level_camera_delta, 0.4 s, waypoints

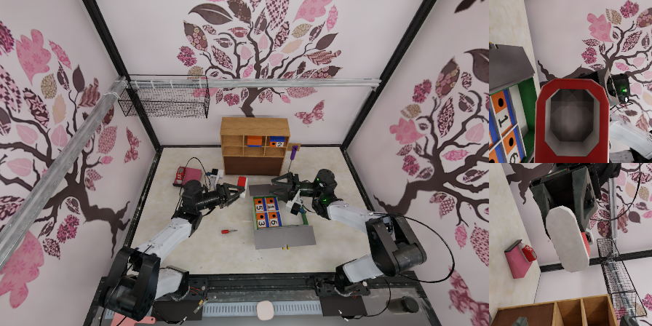R 119 645 415, -100 1 9, 1 -99 16, 61. L -8 648 396, 93 6 35, 13 -98 -16, 36. Camera 890, 1 77 64, 100 -1 0

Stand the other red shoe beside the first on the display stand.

R491492541449550514507 L408559560526468549496
